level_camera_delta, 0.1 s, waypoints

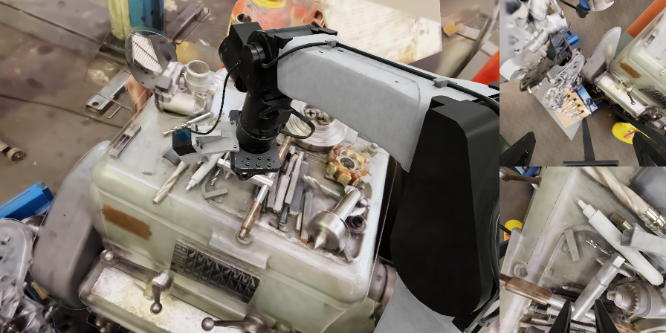R 73 472 336, -3 100 7, -13 -7 99, 24. L -328 254 110, -11 89 45, 96 -2 29, 94. Camera 558, 14 80 58, 98 -18 0

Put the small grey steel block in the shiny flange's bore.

R488500494503488505501 L500500500500500500501
